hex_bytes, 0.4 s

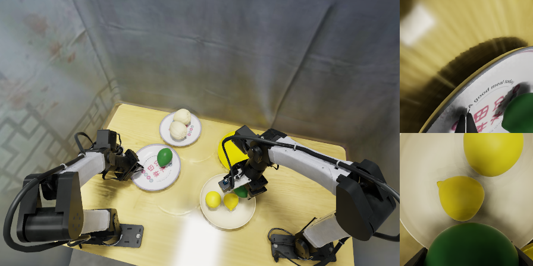R 155 779 285, -18 97 -17, -47 7 88, 75. L -214 835 382, 44 85 29, 63 -53 57, 0. Camera 855, 1 84 54, 100 -1 0

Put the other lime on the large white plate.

7FF7FD8017F380280240D800800800800800800FFF
